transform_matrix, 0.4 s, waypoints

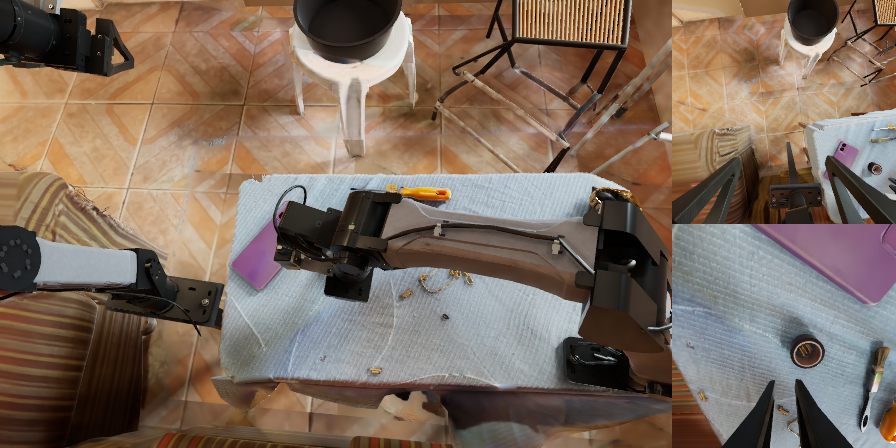R 72 62 58, 2 13 -99, 100 -1 1, 22. L 276 436 304, 47 -3 -88, -4 -100 1, 92. Camera -84 -1 715, 35 14 -93, 16 -98 -9
right matrix: 0.008 1.000 0.016 0.072 0.991 -0.011 0.134 0.062 0.134 0.015 -0.991 0.058; gripper: 0.022
left matrix: 0.882 -0.039 0.469 0.276 -0.030 -0.999 -0.026 0.436 0.470 0.009 -0.883 0.304; gripper: 0.092

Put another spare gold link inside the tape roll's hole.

right matrix: -0.086 0.996 0.005 -0.062 0.996 0.086 0.031 0.000 0.030 0.007 -1.000 0.044; gripper: 0.021
left matrix: 0.882 -0.039 0.469 0.276 -0.030 -0.999 -0.027 0.436 0.470 0.009 -0.883 0.305
